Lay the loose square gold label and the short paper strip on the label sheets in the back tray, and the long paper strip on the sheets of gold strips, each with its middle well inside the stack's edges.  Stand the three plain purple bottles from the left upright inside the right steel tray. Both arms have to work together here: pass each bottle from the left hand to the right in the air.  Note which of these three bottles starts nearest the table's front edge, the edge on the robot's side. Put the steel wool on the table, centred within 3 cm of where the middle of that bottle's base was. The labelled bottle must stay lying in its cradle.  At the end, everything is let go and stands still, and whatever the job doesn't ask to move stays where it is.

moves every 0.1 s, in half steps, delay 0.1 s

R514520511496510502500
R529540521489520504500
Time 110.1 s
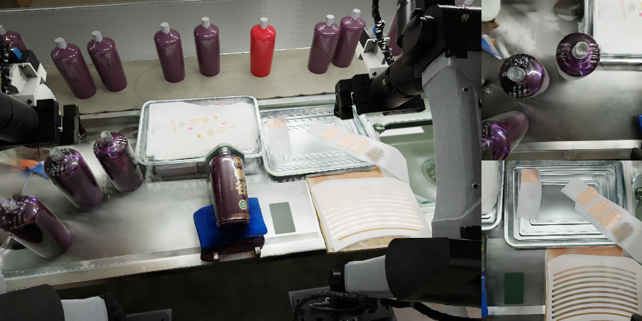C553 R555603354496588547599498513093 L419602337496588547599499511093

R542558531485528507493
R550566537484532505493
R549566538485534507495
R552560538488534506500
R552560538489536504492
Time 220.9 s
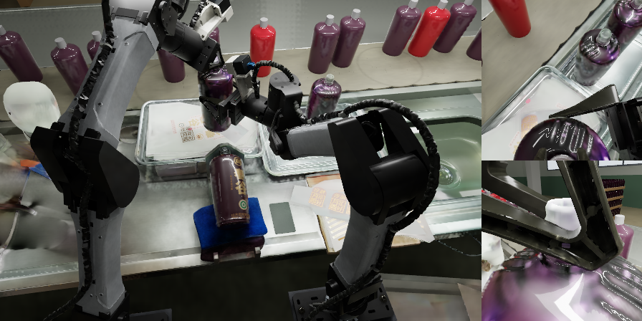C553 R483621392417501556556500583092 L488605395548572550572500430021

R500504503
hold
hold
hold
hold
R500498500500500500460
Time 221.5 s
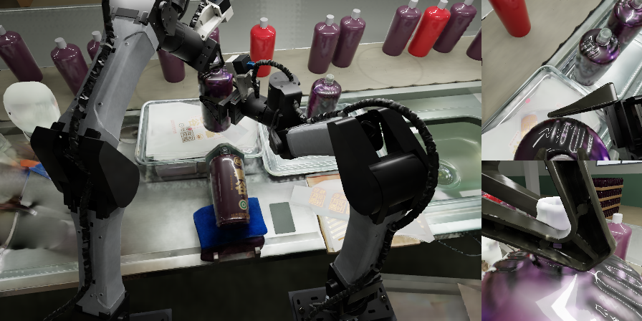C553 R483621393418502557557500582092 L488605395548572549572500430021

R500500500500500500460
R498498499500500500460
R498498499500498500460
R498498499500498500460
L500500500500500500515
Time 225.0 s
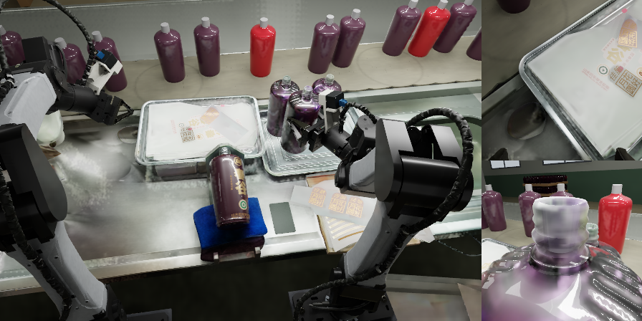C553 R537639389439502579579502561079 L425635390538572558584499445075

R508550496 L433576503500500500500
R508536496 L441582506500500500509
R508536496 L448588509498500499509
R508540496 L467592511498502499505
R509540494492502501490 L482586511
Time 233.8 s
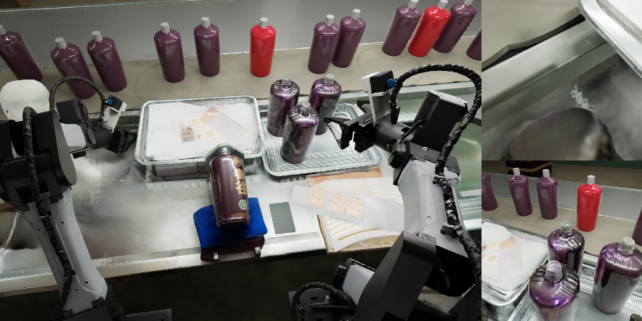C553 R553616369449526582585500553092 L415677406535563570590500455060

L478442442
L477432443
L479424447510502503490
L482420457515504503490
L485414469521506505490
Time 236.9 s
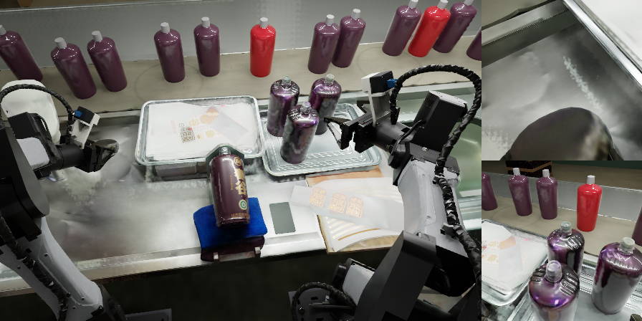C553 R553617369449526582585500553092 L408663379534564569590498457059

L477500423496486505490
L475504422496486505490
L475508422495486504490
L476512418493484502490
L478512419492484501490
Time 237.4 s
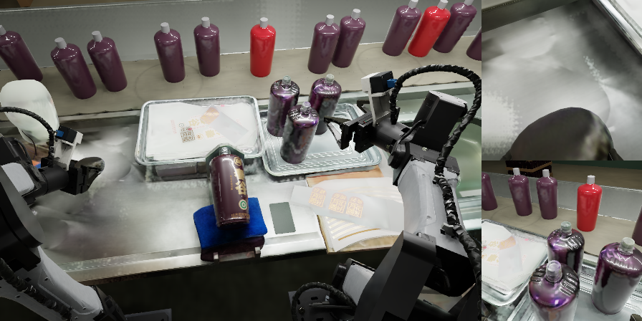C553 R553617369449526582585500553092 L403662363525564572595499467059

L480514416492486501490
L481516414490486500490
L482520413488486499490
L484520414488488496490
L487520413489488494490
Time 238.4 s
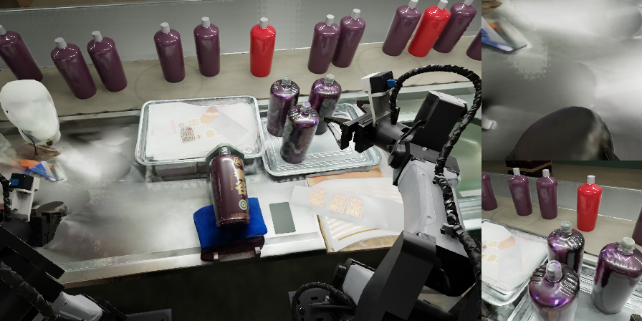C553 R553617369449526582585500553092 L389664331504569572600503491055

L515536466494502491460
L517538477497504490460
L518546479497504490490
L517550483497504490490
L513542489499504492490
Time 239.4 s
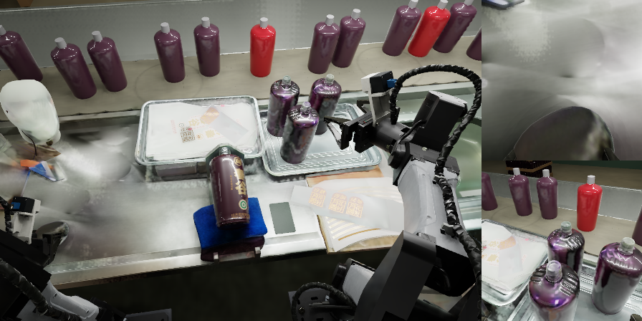C553 R553617369449526582585500553092 L388673323503570571600503492055

L515530493499500492490
L514526495499500492490
L514520498500500490490
L514516498500502490490
L515516496498500489490
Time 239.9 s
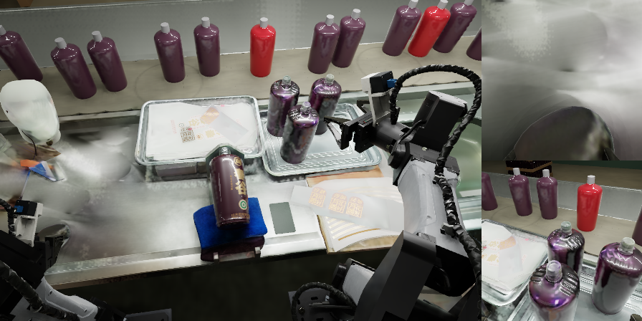C553 R553617369449526582585500553092 L388675323503570571600504492055

L515514496498500489490
L515514496498500489490
L515514496497500490490
L512510497496500492490
L511508496496500495490
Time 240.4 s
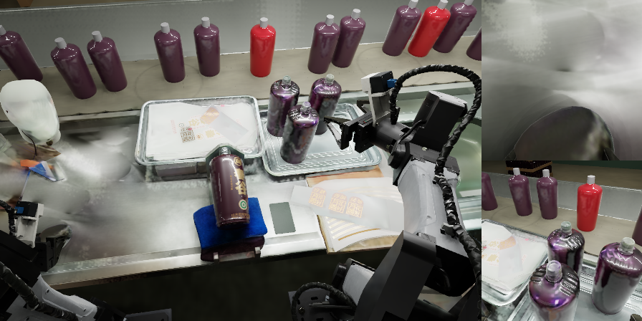C553 R553617369449526582585500553092 L389676323505570572600502492055

L508508496496500495490
L508508496
L508506496
L504506495
L504506495
L502504497
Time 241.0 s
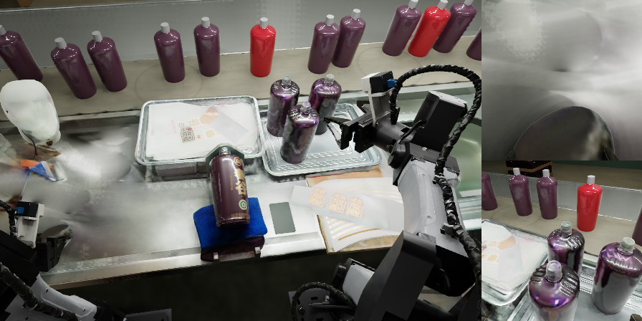C553 R553617369449526582585500553092 L389676323506569572600500491055

L502504497
L501504496
L501504496
L501504496
L500504497
L500504497
L500504497
hold
L498502499499500502534
L498502499499500502534
L500500500500500500528
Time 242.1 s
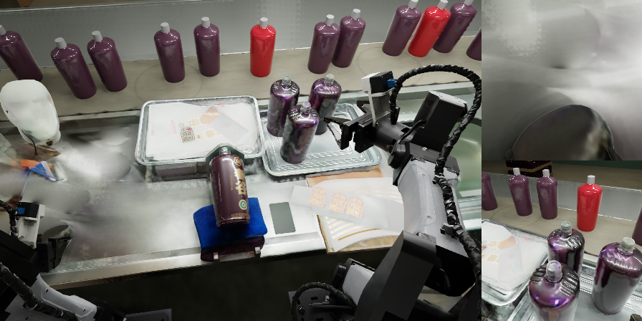C553 R553617369449526582585500553092 L390677323507570571600499491073

L498498503
L496498502
L496498502
L496498502
L496480495
L497462488
L496442482
L493426480
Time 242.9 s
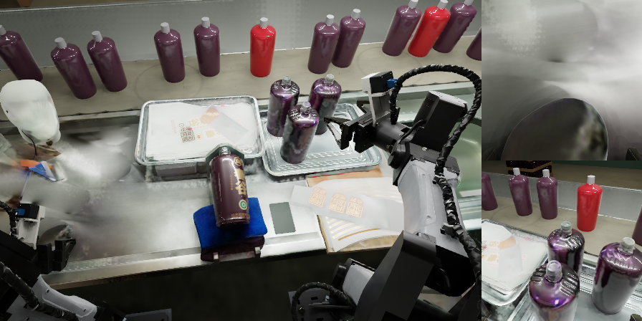C553 R553617369449526582585500553092 L390676321508572569600497493087

L488396479507504508500
L491376476507504508500
L496362472508506506500
L505358469508508503500
L514400481508508499500
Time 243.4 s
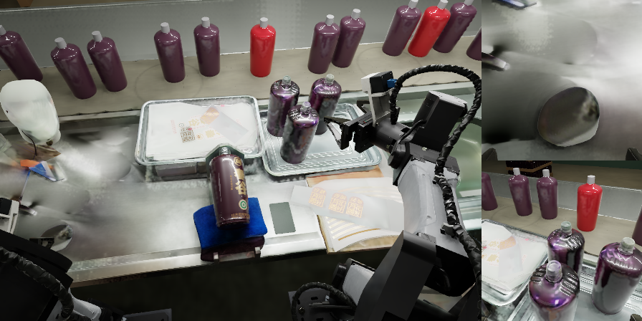C553 R553617369449526582585500553092 L386659314503573568600500495087

L522438494510508497500
L525466503510508497500
L514470508512506501500
L504470511514504505500
L499468512514504508500
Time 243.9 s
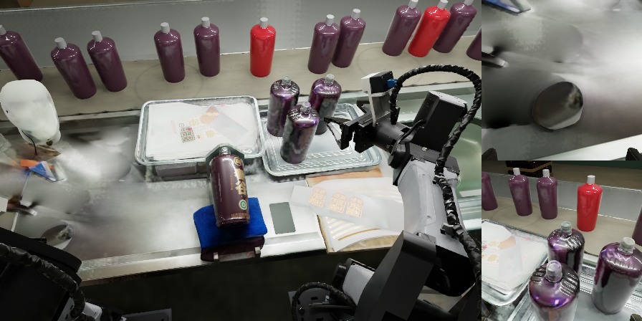C553 R553617369449526582585500553092 L389652311508574567600496493087

L496470512514502508500
L496476509510502507500
L495484506506502505500
L495492504
L496498502
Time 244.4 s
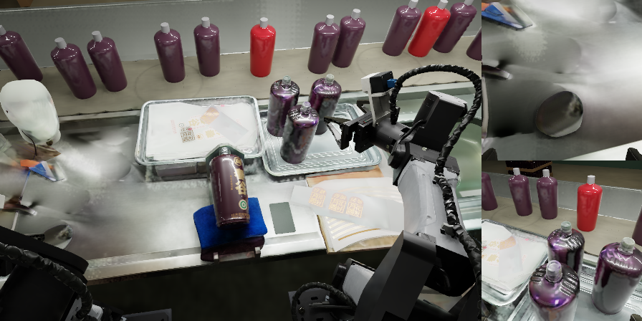C553 R553617369449526582585500553092 L389649313507570571600499491087

hold
hold
hold
hold
hold
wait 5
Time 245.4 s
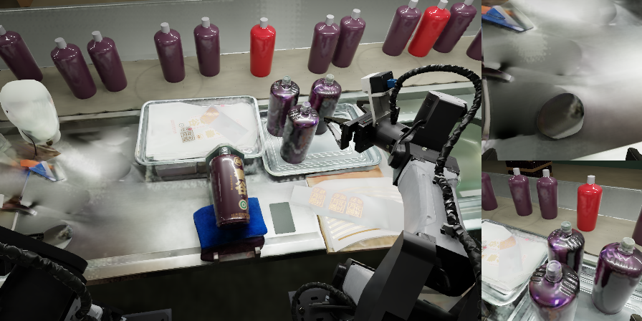C553 R553617369449526582585500553092 L389648313507570571600500491087

hold
hold
hold
hold
hold
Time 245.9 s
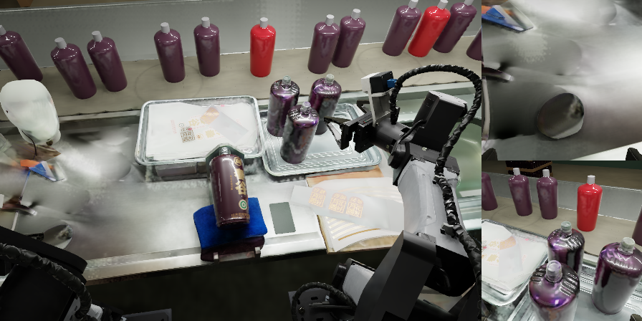C553 R553617369449526582585500553092 L389648313507570571600500491087

done
